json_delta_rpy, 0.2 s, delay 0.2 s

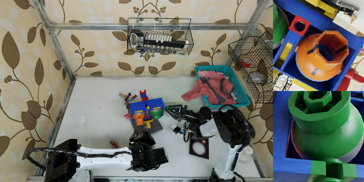R 354 -103 153, 33 94 9, -19 -3 98, 29. L 216 47 184, 94 6 -32, -22 84 -49, 46. Camera -120 54 893, 63 2 -78, 1 -100 -2

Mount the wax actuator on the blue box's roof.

{"left": {"grip": 0.50}}
